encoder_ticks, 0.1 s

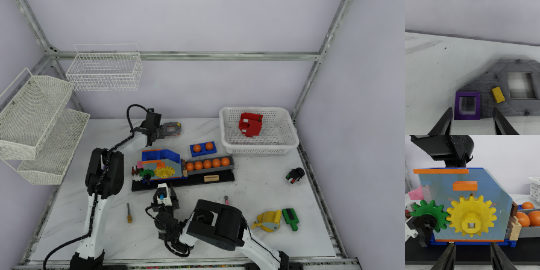R joints 71 133 58 75 64 -1, 296 90 87, 99 12 0, 11 -99 2, 41. L joints -16 141 113 -19 -17 -17, 620 176 51, 71 9 -70, 13 -99 1, 46. Camera -120 -41 891, 65 -2 -76, -2 -100 1
2859,3561,2705,2903,2779,2037,41,1862,3649,3333,1834,1854,1853,46

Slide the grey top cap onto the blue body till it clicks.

2859,3561,2705,2903,2779,2037,42,1872,3673,3361,1827,1863,1861,46
